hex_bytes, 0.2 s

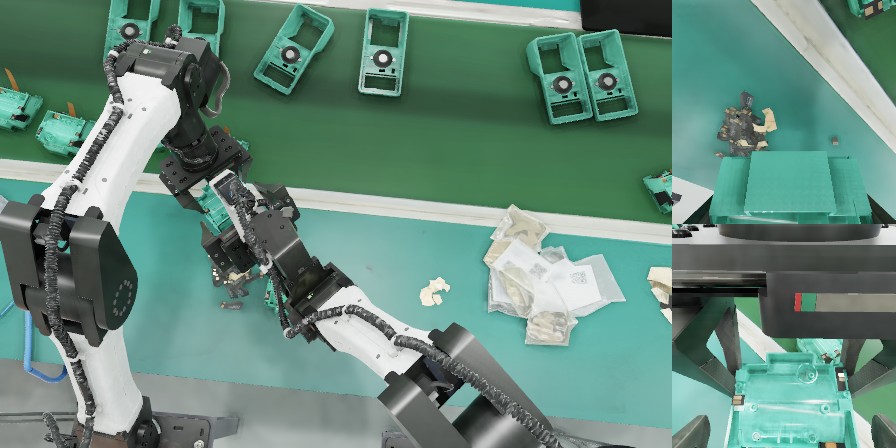R -143 736 283, -59 41 69, 76 0 65, 93. L -167 745 312, 15 97 -20, 77 1 64, 72. Camera 865, 1 94 33, 100 -1 0

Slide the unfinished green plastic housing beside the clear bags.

80B80680080080A8011568008008008008008004CD
